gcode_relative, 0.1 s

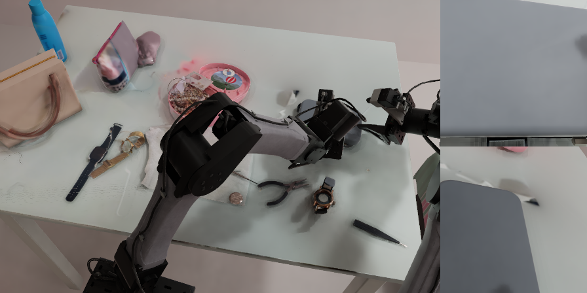R 520 -141 85, 30 86 -42, 91 -14 38, 65. L 448 -57 46, 70 -13 -70, 0 -98 19, 48. Camera -188 -3 843, 55 18 -81, 30 -95 -1

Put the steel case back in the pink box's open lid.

T1 G91 G1 X0.0 Y0.0 Z0.0 A0.0 B0.0 C0.0 S64.7
T2 G91 G1 X-13.1 Y18.3 Z2.9 A1.2 B2.1 C-2.6 S47.7
